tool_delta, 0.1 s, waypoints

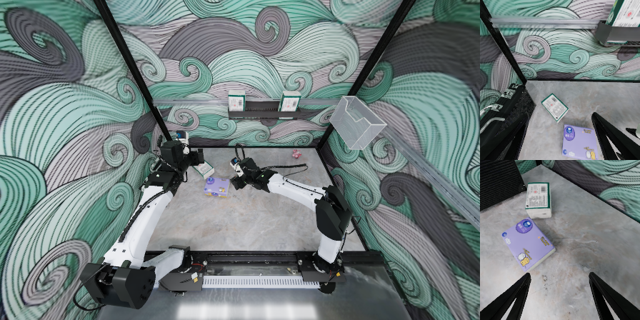R -11 658 434, -46 72 52, 74 -1 68, 86. L -223 472 455, -1 40 92, 100 -3 2, 92. Camera 802, 0 76 65, 100 0 0

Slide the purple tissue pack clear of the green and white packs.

R508459535503499496500 L466477479496484503501
